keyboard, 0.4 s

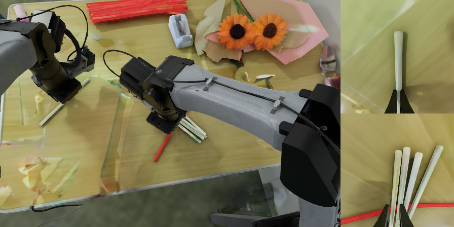R 56 601 223, 16 98 14, 54 -20 82, 16. L -226 608 278, 0 100 1, 80 0 -60, 6. Camera 621, 8 93 36, 100 -9 0

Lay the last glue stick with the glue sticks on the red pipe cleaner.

R> d14 r40 s5 e1 j5 x1 L> r20 w1 x6
